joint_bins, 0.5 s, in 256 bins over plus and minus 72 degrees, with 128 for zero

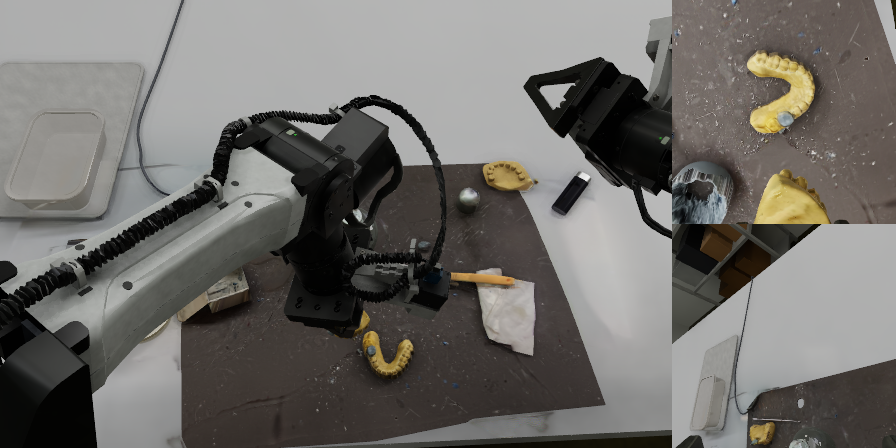R joints -16 71 61 -23 -40 29, 371 -214 270, 79 44 -42, 2 -70 -71, 79. L joints -38 98 77 -66 15 66, 225 -10 111, -11 -24 -97, -97 24 5, 36. Camera -16 7 702, 51 -1 -86, -1 -100 0

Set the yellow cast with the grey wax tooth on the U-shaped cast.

128 128 128 128 128 128 216 128 128 125 131 128 129 84
